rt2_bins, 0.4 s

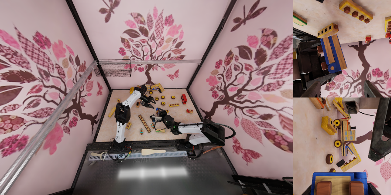R 279 -62 145, 91 35 -23, 26 -4 97, 63. L 322 -13 194, -29 -77 -57, 92 -38 5, 55. Camera -140 80 871, 64 -3 -77, -4 -100 0

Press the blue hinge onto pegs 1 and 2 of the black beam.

0 109 126 103 197 206 91 194 128 128 127 127 128 128 104
